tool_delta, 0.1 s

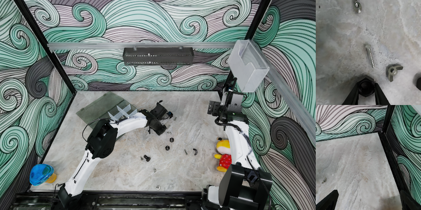R 320 621 506, 16 64 76, 98 0 -21, 92. L 18 850 514, 33 91 25, 61 0 -80, 23. Camera 866, -1 76 64, 100 1 0

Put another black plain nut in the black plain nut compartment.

R500500500 L511492461502500494477
